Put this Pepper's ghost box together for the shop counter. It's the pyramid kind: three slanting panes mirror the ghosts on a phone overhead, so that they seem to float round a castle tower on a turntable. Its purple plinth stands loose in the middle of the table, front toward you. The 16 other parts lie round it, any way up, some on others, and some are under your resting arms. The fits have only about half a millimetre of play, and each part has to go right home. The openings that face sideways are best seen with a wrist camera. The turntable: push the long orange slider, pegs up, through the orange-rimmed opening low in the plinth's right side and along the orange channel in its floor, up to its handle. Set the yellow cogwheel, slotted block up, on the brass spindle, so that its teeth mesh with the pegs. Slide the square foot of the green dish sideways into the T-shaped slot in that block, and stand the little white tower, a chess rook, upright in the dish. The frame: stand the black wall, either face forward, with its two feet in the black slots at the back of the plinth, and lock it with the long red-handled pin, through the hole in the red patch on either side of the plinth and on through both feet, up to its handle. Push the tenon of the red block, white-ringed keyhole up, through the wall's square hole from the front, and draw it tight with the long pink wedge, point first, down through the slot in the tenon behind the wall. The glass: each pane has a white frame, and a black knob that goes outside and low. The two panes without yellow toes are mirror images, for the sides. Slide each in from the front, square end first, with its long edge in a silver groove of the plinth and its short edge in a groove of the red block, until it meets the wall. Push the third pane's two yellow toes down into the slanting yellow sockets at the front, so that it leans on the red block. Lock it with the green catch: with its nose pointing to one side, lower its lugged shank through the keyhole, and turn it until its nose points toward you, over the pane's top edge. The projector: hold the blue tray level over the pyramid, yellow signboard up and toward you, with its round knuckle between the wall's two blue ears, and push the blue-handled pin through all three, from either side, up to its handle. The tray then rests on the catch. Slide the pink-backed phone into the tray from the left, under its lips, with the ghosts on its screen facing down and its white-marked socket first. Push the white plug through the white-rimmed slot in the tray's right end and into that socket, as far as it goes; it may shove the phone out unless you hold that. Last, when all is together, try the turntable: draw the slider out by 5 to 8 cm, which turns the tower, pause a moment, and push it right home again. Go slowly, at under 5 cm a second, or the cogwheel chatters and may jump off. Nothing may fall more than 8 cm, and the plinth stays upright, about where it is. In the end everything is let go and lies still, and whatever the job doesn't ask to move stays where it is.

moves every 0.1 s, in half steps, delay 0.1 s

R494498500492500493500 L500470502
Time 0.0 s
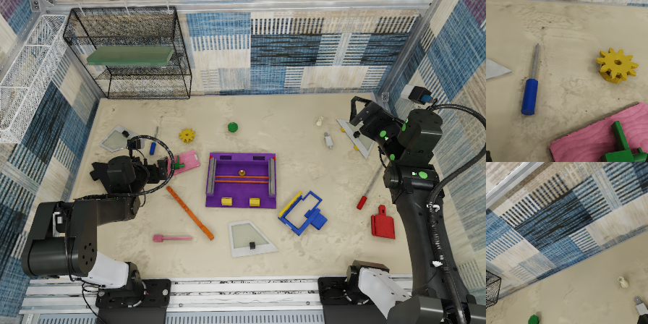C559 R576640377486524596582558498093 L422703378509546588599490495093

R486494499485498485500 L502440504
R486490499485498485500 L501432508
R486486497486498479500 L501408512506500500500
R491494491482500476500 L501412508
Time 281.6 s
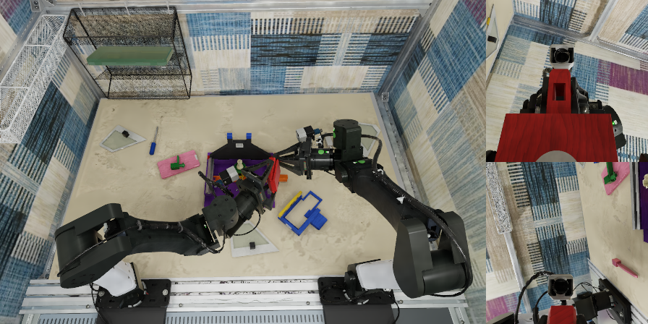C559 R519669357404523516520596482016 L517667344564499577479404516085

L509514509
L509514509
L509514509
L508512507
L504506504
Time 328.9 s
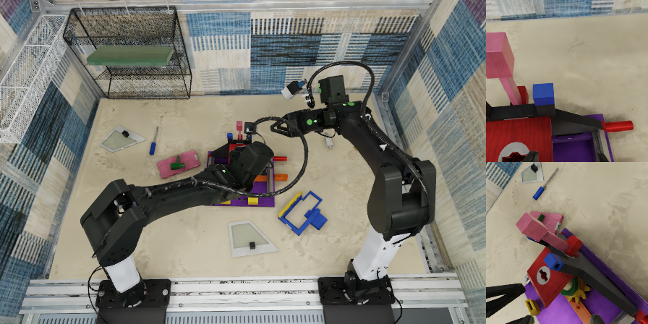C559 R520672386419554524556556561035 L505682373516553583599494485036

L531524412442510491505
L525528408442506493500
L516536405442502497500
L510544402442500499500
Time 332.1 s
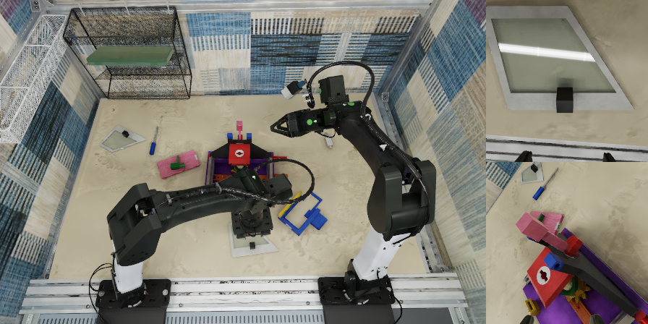C559 R520672386419554524556556561035 L503705314503599487599499513042

L498498496
L498498496
hold
hold
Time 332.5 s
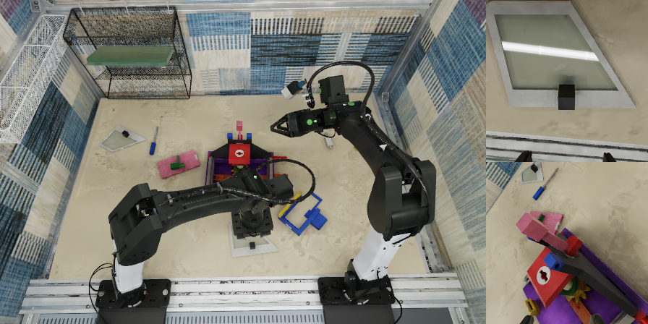C559 R520672386419554524556556561035 L503704313502599486599500514042

hold
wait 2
L502528498
L504554496
L504556494
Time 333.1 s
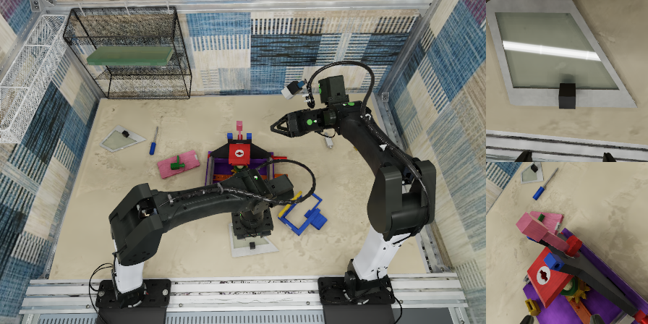C559 R520672386419554524556556561035 L503705313501599486599501514042

L502560494
L506552496
L506550498
L504544498
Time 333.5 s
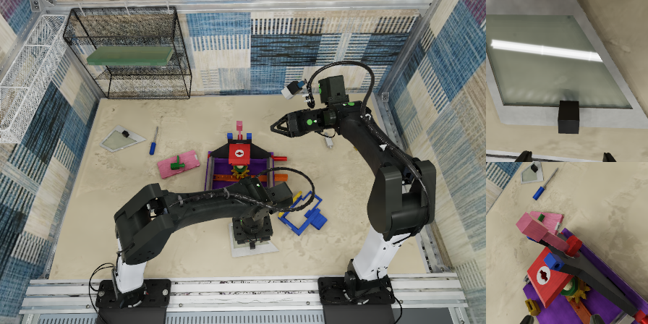C559 R520672386419554524556556561035 L503713312500599486599502514042

L504538498
L504532498
L502530498
L500528498
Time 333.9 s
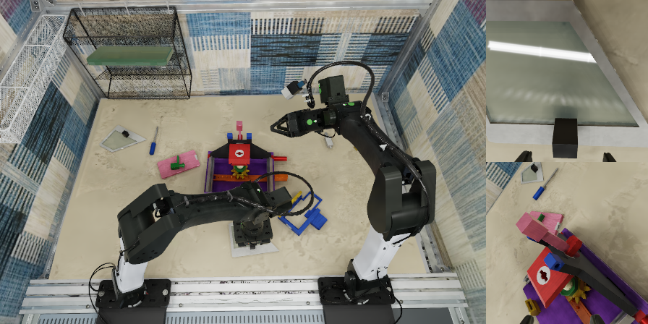C559 R520672386419554524556556561035 L503718312501599486599501514042

L498528496
L498528496
L498528496
L498522496
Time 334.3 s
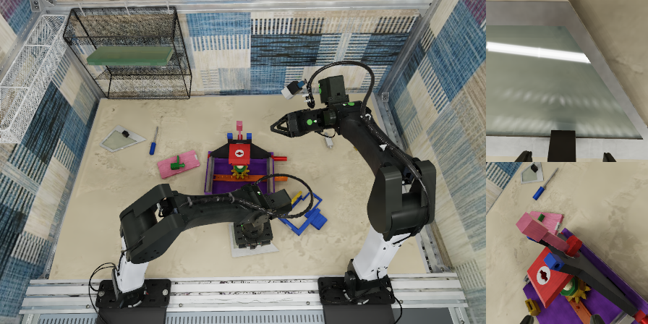C559 R520672386419554524556556561035 L504721311501599486599501514042

L498516498
L496512498
L494510498
L494510498
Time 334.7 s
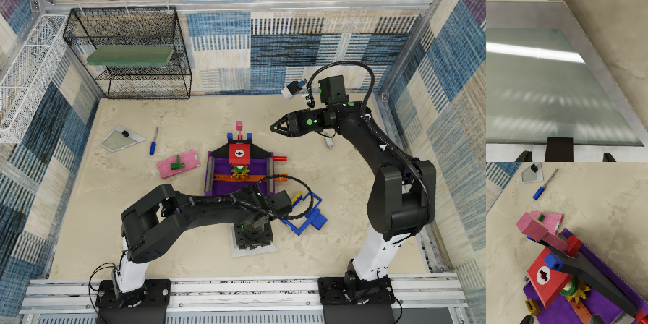C559 R520672386419554524556556561035 L504722311502599487599500514042

L494510498
L496508498
L498504500
hold
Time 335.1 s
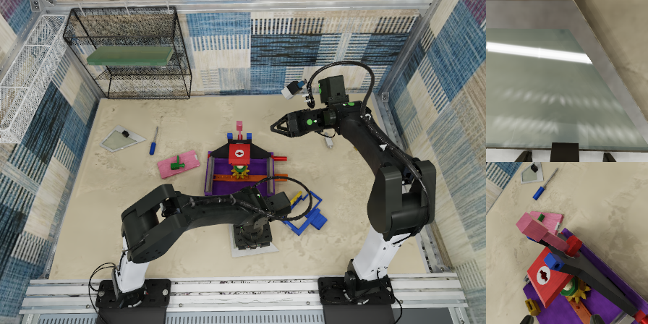C559 R520672386419554524556556561035 L503723311501599486599501514042

hold
hold
hold
L500500500502500500460
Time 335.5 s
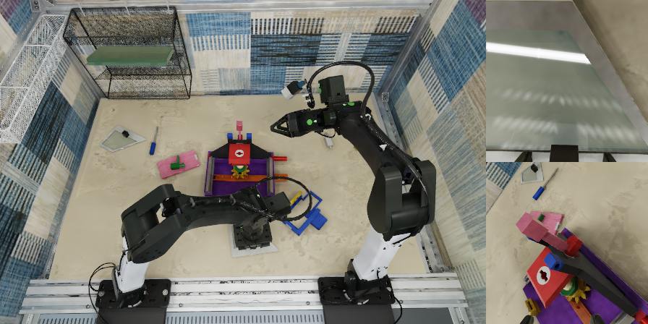C559 R520672386419554524556556561035 L503723311501599486599500514042

L500500502500500500460
L500500502500500500480
L500498502500500500486
L500498502500500500486
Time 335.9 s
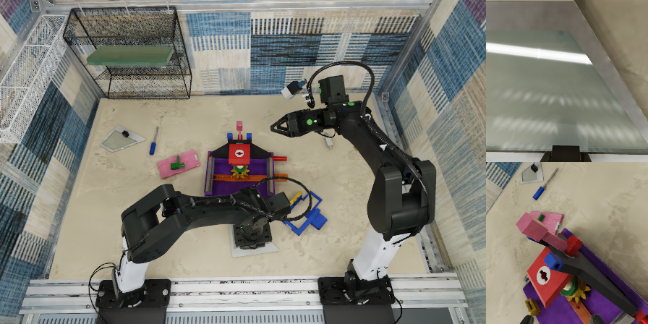C559 R520672386419554524556556561035 L503723311501599486599500514016

L500498502500500500486
R482504495494494496500 L502476502
R465508489491486493500 L502452500
R442514477483474489500 L493424509498510494490
R431526464477468486500 L488404519499520488490
R453530464479474486500 L487414517499520486490
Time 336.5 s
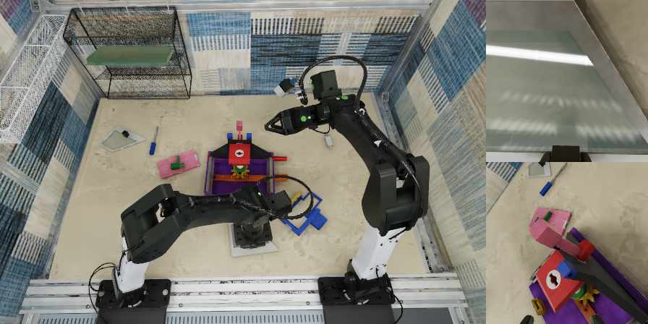C559 R516671385419555519553556563035 L503721311500599486599502513016

R458534451475474486500 L482424523501528482490
R456530444475470484500 L478440522500538478490
R443526435473464482500 L474448524502546474490
R438530421471460482500 L470450524502550472490
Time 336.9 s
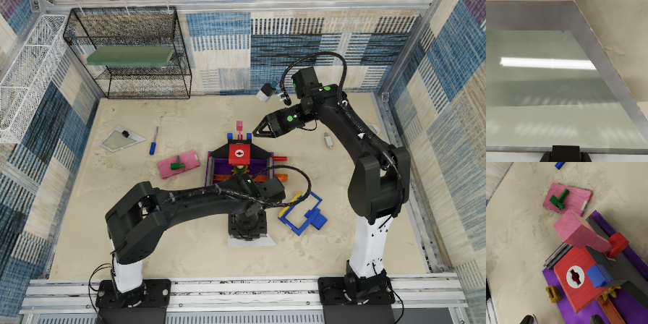C559 R505673380421561500546560566035 L500711315506599485600494500016

R463530433475472484500 L470450522504552470490
R492526453481484486500 L474450520507554466490
R508518475487494491500 L475452518509554467490
R511514489492496493500 L475452516511556465490
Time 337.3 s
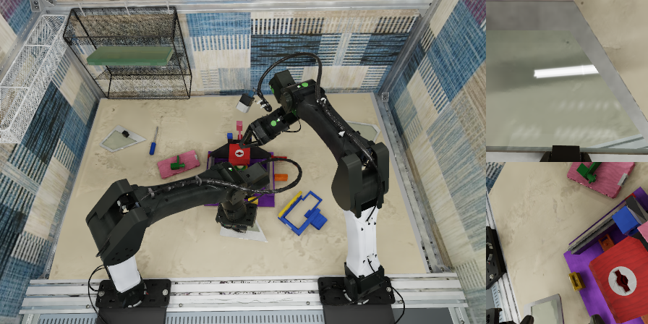C559 R497675372425564483540563567035 L495707319514597483596482479016

R508514495494498496500 L479454516515556465490
R506514496494498496500 L479454516517556463490
R506514498 L481458517519554463490
R504510500 L482460519521554464490
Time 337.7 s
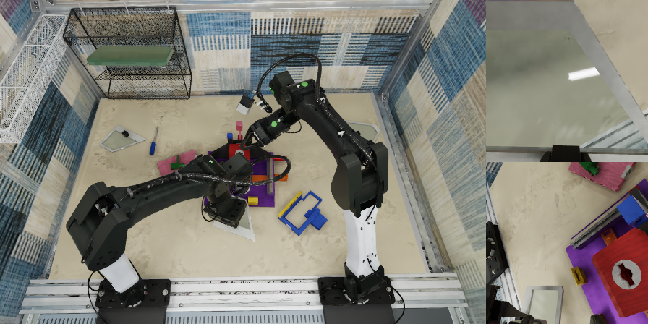C559 R497676371426565481539564566035 L489703322522596482586472457016

R504504502 L484472519525552464490
L486480519527552462490
L486488519529552462490
L490492521531552460490
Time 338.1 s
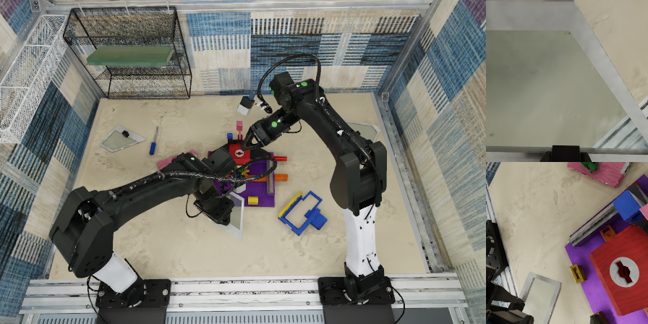C559 R498677371427565480540565565035 L485702324529594482573466440016

L494494524535552461490
L496494524537552461490
L498492524539550461490
L498490524541550461490
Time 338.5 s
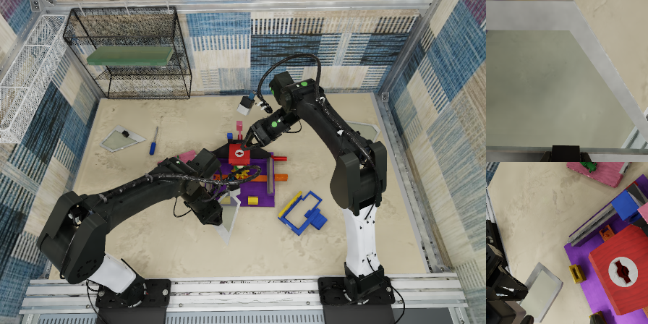C559 R498677371427565480540564565035 L480705325536592483554465423016

L496490524543548461490
L496488524545548461490
L496488522547548464490
L496488522549548466490
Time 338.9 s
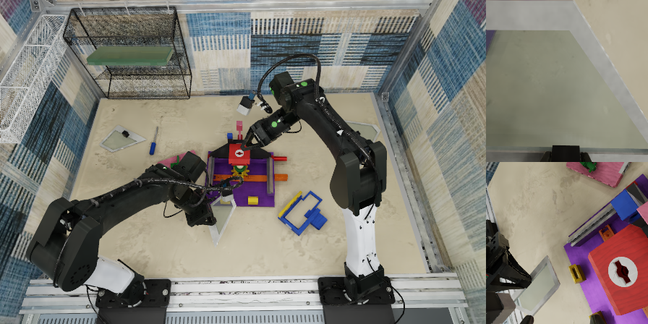C559 R498677371427566480540564565035 L475708326545588488531472409016

L498488522549546466490
L500488522549544468490
L506490531544536471490
L511488535538530475490
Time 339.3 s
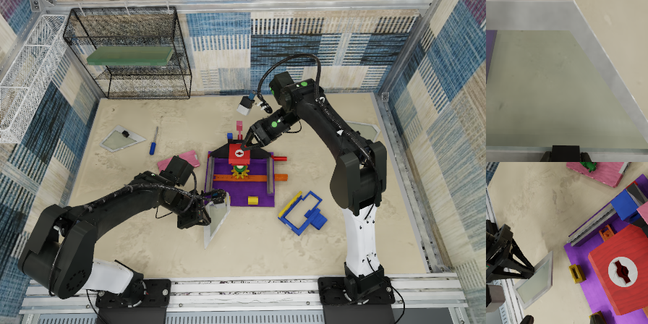C559 R498677371427566480540564565035 L471711327552585493511485402016

L515486537532524478490
L515488533524518482490
L514492527515514485490
L514494525511510487490
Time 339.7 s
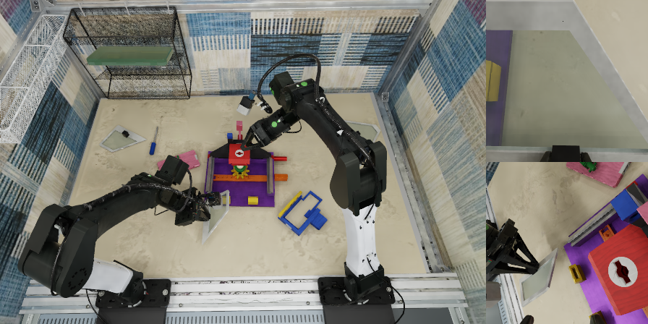C559 R498677371427566480540564565035 L471711331556583497501495400016

L516492527511506487490
L518490531511506487490
L518486529511504487490
L516482525509504487490
